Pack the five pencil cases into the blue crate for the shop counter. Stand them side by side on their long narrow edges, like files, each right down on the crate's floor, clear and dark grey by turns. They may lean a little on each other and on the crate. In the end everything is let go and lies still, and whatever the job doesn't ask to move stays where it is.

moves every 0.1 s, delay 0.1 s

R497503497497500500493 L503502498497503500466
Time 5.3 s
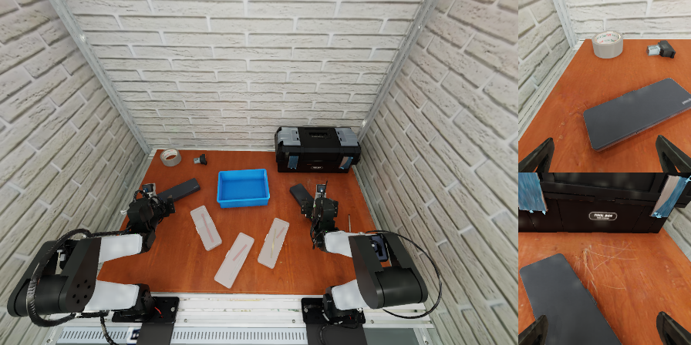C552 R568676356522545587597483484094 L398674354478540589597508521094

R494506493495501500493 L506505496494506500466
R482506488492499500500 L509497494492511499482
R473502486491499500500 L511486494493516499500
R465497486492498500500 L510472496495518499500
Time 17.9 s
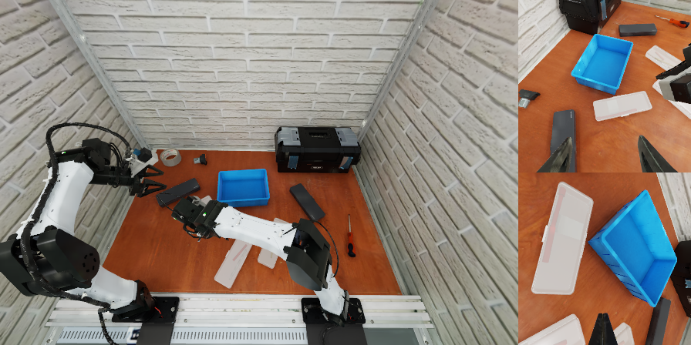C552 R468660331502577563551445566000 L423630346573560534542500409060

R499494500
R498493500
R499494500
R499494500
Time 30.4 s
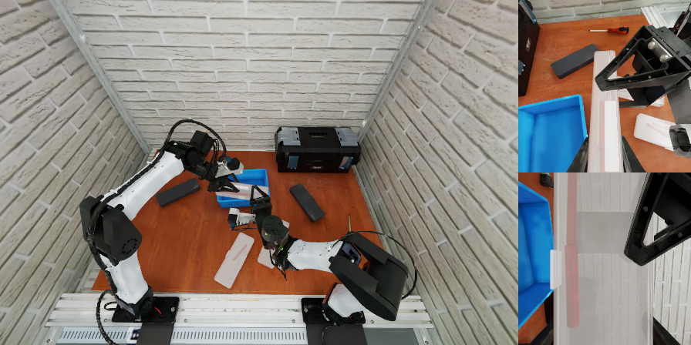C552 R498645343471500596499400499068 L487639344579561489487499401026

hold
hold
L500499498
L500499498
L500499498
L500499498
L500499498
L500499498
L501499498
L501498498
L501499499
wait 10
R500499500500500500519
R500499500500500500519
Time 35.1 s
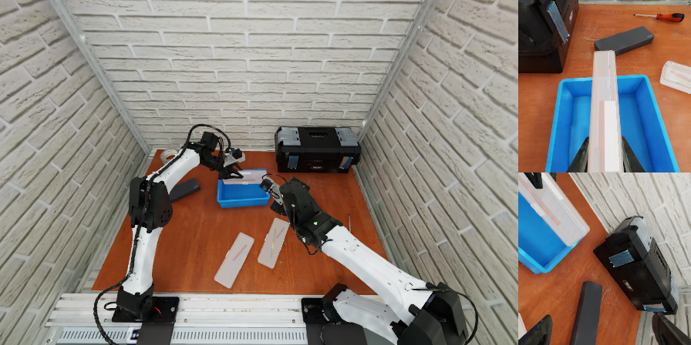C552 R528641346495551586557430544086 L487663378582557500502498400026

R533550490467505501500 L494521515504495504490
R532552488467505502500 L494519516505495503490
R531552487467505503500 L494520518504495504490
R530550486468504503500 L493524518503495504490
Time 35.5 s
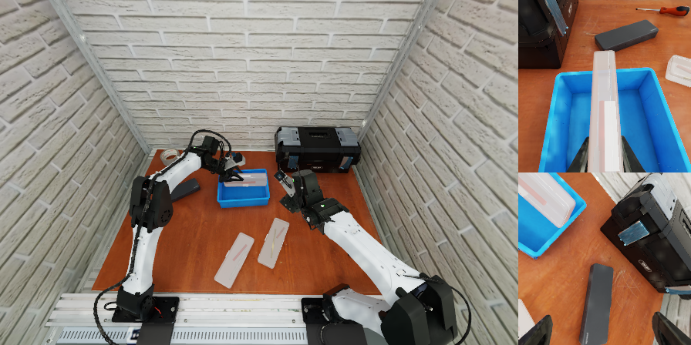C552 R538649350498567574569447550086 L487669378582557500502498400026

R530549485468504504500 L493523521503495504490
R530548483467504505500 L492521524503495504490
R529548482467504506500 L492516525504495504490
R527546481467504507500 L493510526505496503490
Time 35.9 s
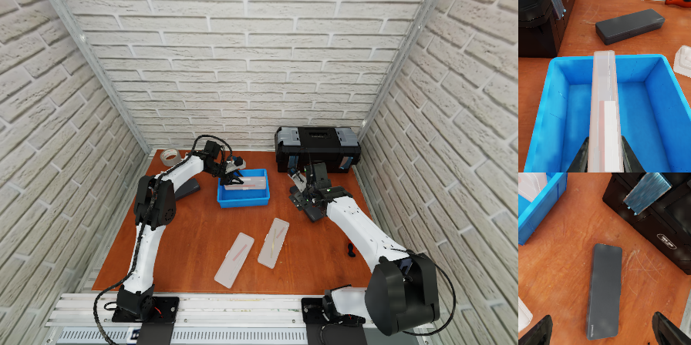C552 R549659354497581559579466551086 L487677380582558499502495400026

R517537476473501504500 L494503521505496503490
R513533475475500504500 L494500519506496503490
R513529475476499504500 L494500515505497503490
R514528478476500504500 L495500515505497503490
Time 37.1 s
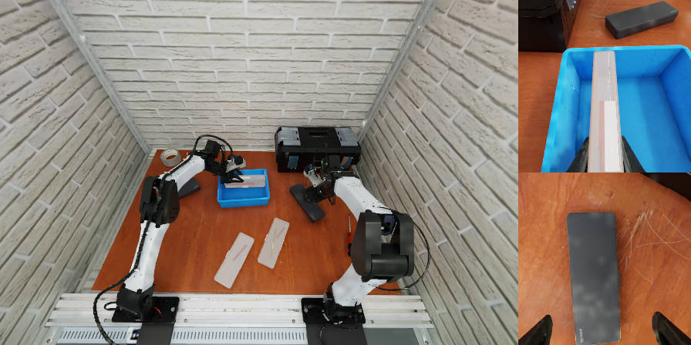C552 R562674359491593536590492543086 L486680385581559502504498400026

R504517473483496500500 L498499507503498501490
R502515472484495500500 L500499503
R500513472485494500500
R499513471485494499500
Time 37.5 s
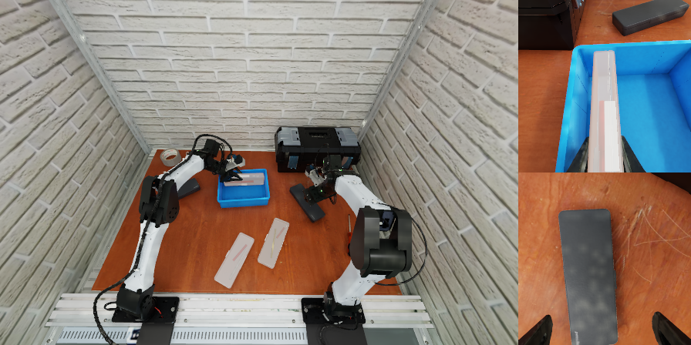C552 R564675359491594534591494541086 L485679387580560506506502400026

R499513471485494499500 L500500498
R499513471485494499500 L500500497
R499512472486495499500 L500500497
R499510474488496499500 L500499498
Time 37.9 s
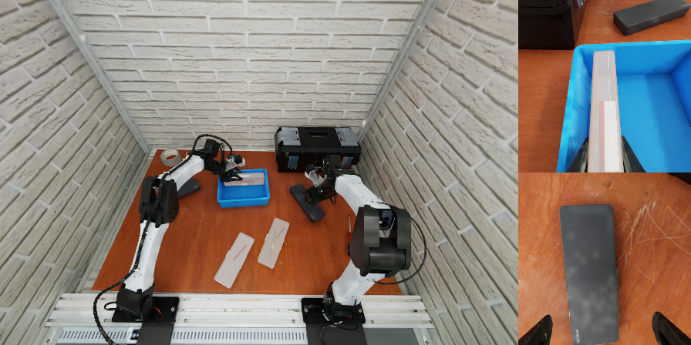C552 R564676358491595531590495543086 L485680387580560506506501400026

R499506478490497500500 L501497499
R500505482492498500500 L501497499
R500504487494499500500 L500497499
R500502492496500500500 L500497499
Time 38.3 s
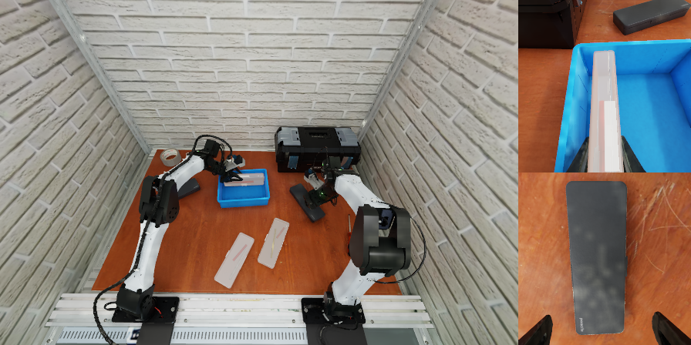C552 R564678354490597524588497547086 L485680387580560506507501400026

R500501495 L500497499
L501497499
L500497499
L500498499
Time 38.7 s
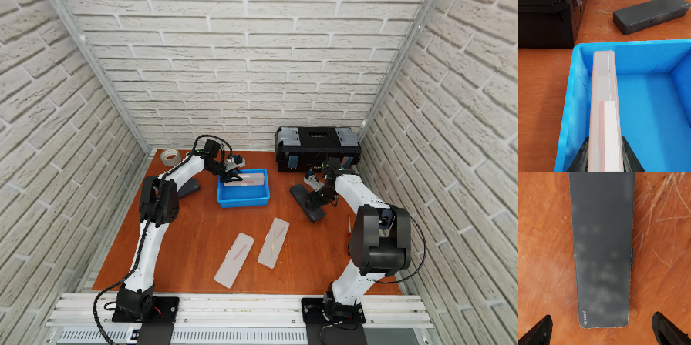C552 R563678352490597521588499547086 L485680387580560506507501400026

L500498499
L500498499
L500498499
L500498499
L500498499
L500498499
L500498499
L500498499
L500498499
L500498499
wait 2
L501498501
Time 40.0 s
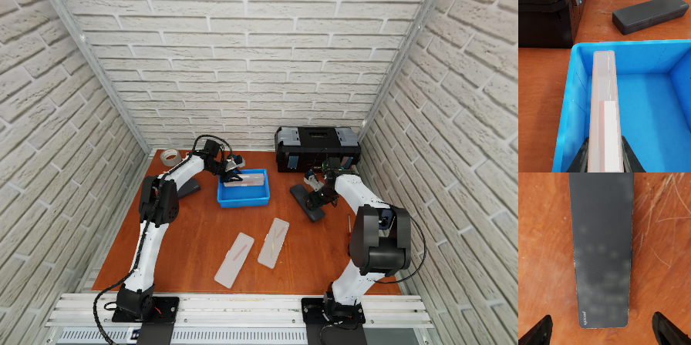C552 R563678352490597521588499547086 L485680387580560505506500400026

L501498501
L501498501
L501497501
L501496501
L501495501
L501495501
L501494501
L501494502
L501494502
L501494502
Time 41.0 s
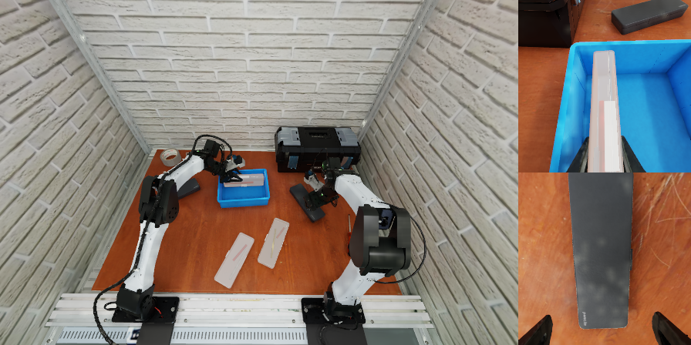C552 R564678352490597521588499547086 L485680386580560505506499400026

L501494503
L501495503
L501495503
L501496502
L501497502
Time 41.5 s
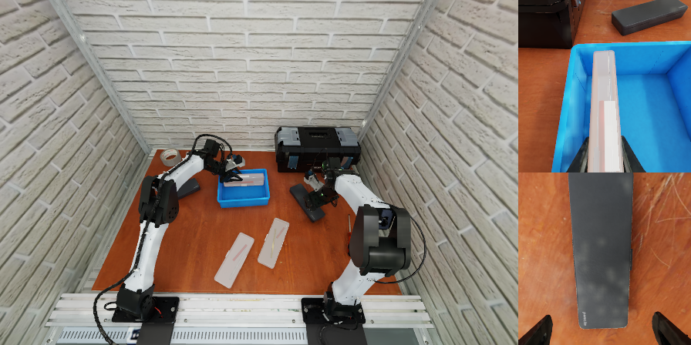C552 R564678352490597521588499547086 L485679386580560505506500400026

L501498502
L501498502
hold
hold
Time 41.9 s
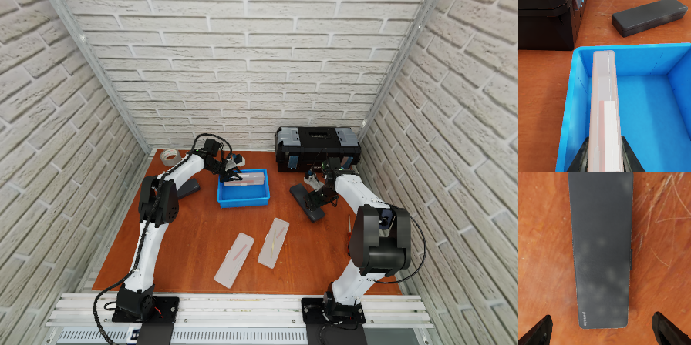C552 R564678352490597521588499547086 L485679387580560505506500400026

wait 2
R500501501 L500501500499500500514
R500502503501500500500 L500501499499500500507
R500506504 L500499498499500501505
R500510504502501500500 L499500496
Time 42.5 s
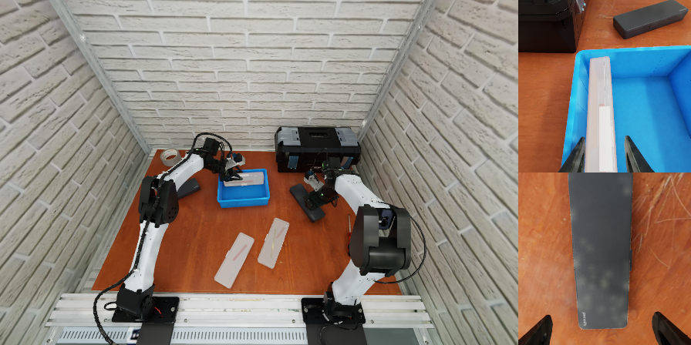C552 R564678353490597522588498547086 L485678387580560506506502400034

R500517503 L498495496497500501500
R499524500 L497490496497500501500
R499530498 L498482496
R499530497 L499480495498500501500
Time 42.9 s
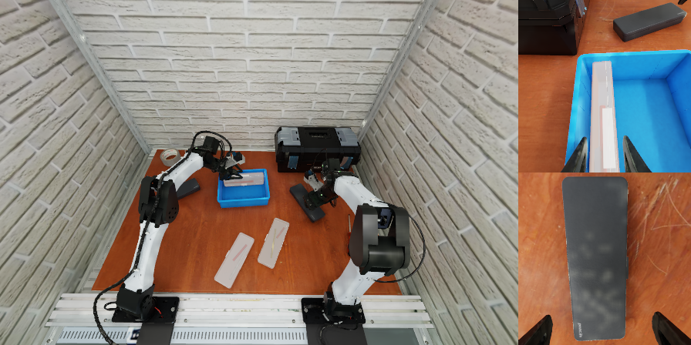C552 R564681354490596525589497546086 L485675388580560506506502400032

R500523498 L498485494
R499520497 L498487495498500501500
R499519497 L498490496498500501500
R499520495 L499492497499500501500
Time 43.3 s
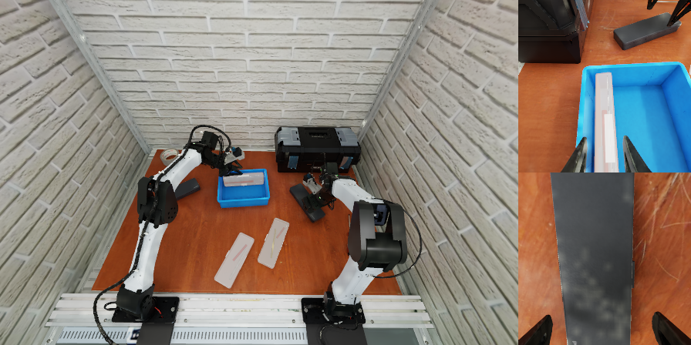C552 R564686355490596525589497546086 L485668388580559507506503400032

R499519494 L498495496
R499517494 L498496496
R499517493497500500500 L498495498499500501500
R500518493496500500500 L499493499
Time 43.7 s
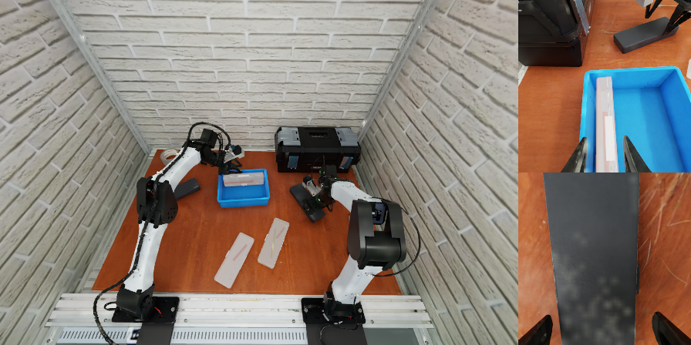C552 R564689355490596525589497546086 L485665388580559507506504400032

R500516492496500500500 L499498498
R499515491496500500500 L499503497
R499513491496500500500 L498507496498500501500
R499512492497500500500 L498508497
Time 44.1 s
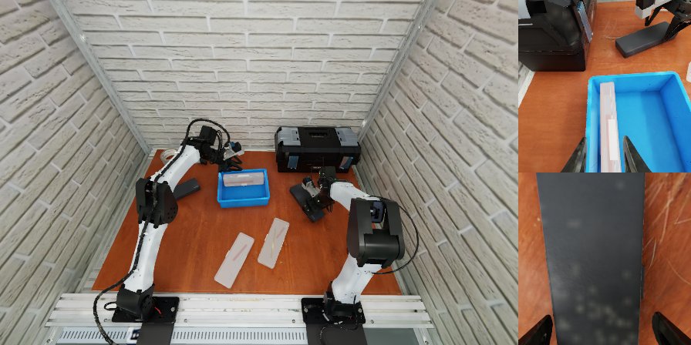C552 R564691354490596524589497546086 L485662388581558509506506400032

R499512492497500500500 L498508497
R499511492497500500500 L499508497
R499510492497500500500 L499507498
R499510492497500500500 L499506498
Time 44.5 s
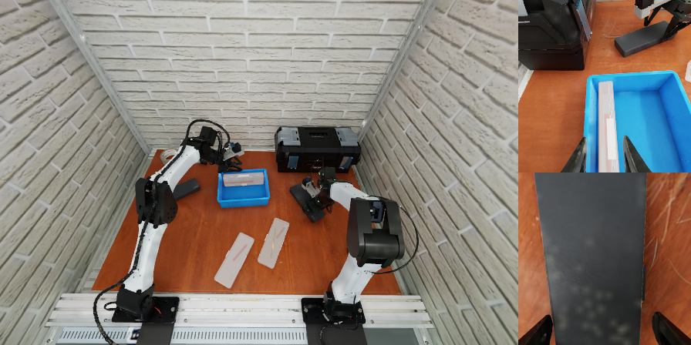C552 R564692354490596525589497546086 L485663388581559508506504400032

R499510491497500500500 L499502500
R499508493497500500500 L499502500
R500505496
R500502499
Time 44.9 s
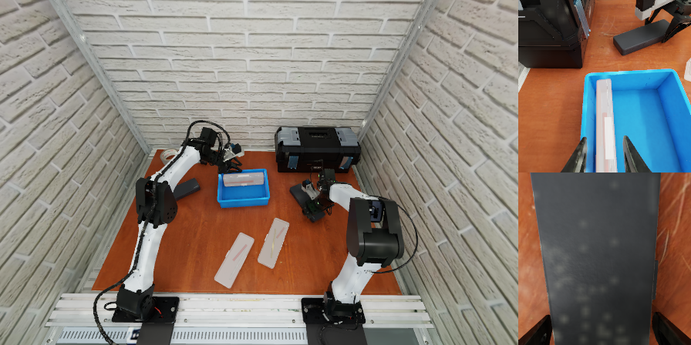C552 R564694352490597522589499545086 L485663387580559507506504400032

hold
hold
R500500499500500500460 L499499496499501500528
R500500499500500500460 L498496492498501501528
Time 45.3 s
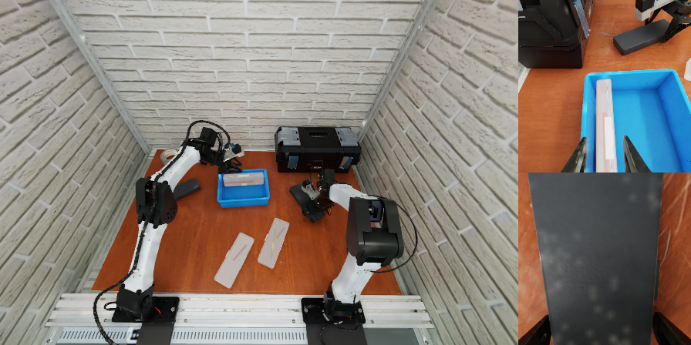C552 R564694352490597522589499545077 L485663387580559507506504400039

R500500498499500500460 L495488483497503501515
R500500496498500500460 L492479475495503501500
R500496491496500500460 L490470469495504501500
R500492487494500500490 L488465466495504501500
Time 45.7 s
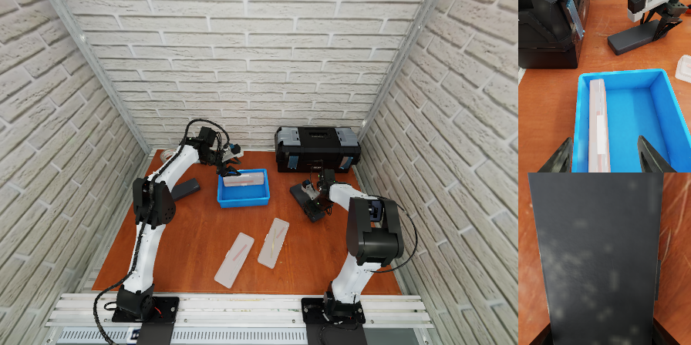C552 R564694352490597522589499545068 L484660383580560505504503400060

R500490485493500500490 L489471470495504500500
R500471484494499497490 L488470468494504500500
R501454484494498495490 L487469465493504500500
R498433490500496490490 L487466463494505500500
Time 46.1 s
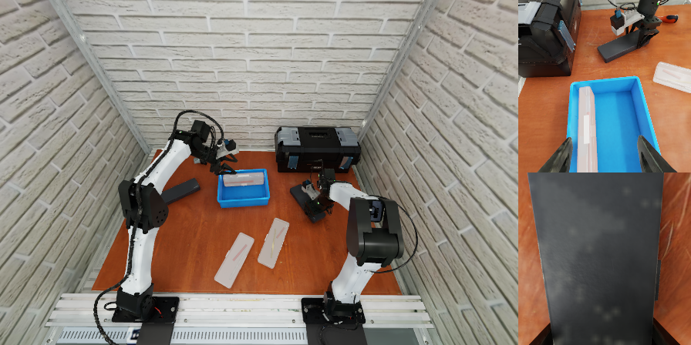C552 R564692350491598517589500545068 L481648375580560502500503400060

R493418501508494487490 L487461464497505500500
R487421506512491485490 L489465469499505499500
R486431505513491485490 L490472474500504499500
R488447503511493486490 L492481478499504499500
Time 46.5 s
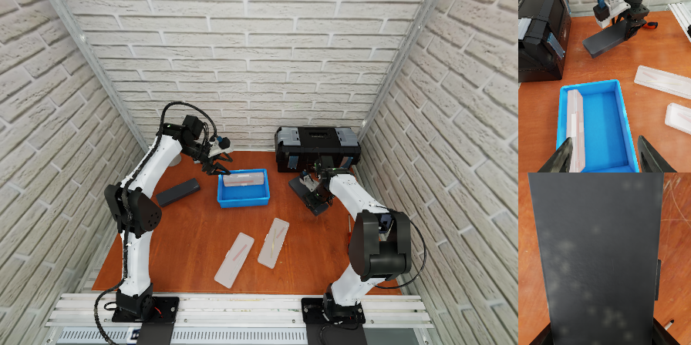C552 R560673351501597523585487551068 L477637366579561498496503400060

R486453503512492486490 L491491476497504499500
R483451506516491485490 L490498472496504499500
R486455507516493488490 L492501477495503500500
R483456509519492488490 L492500475496503499500
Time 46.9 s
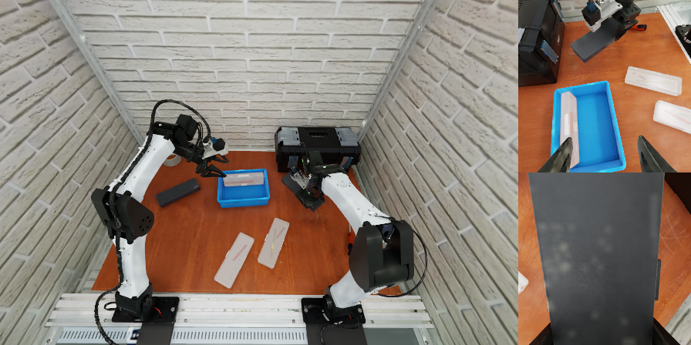C552 R553664350511594531576472558068 L475633359579561496492503400060

R481458511521491487490 L491500473497504499500
R475463511524489485490 L489503468495504500500
R470470507524487484490 L489499469496504499500
R472475505525488484490 L491499474496503499500
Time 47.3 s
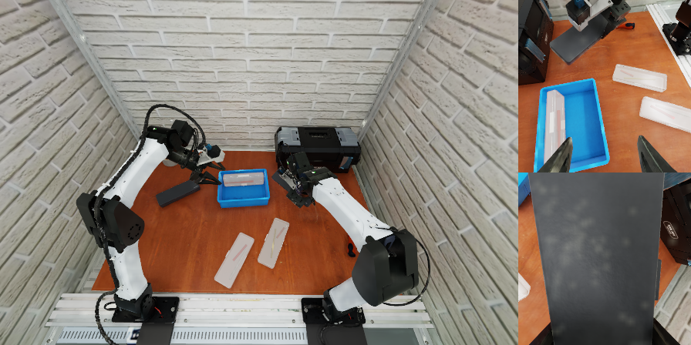C552 R544657351518587546564454562068 L472633351579561492489502401060

R473474507526488485490 L492501478495502499500
R473471509528489486490 L495502486495501499500
R471468510529489488490 L497503491495501499500
R470466510531489490490 L498502495495500499500
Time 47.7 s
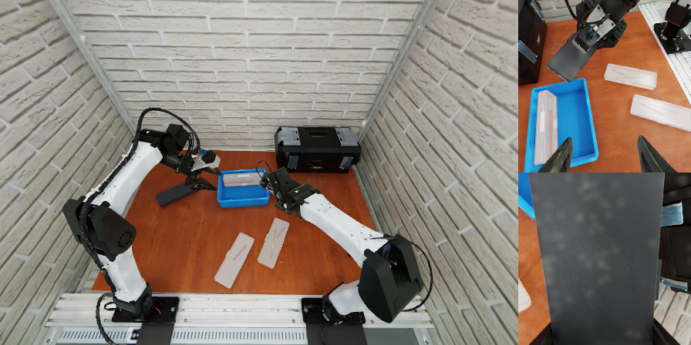C552 R533658348521575563544435562068 L470632345579561491486502401060

R469465509531489491490 L499502496495500499500
R468462508532489492490 L502502498495499499500
R466459508533489494490 L504502499495498499500
R466457507534489496490 L510502500496498500500
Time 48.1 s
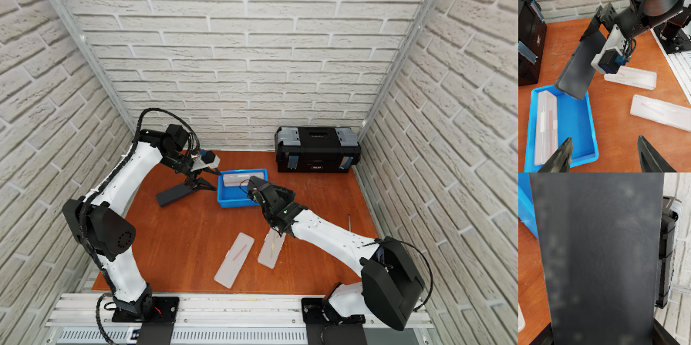C552 R523658347518558580524419553068 L470632345579561490486502401060

R467455506535489498490 L515502500496498500500
R467452504535490500490 L521501501497498500500
R467451502536490502490 L526501500497498500500
R467454500534490502490 L528502500497498500500
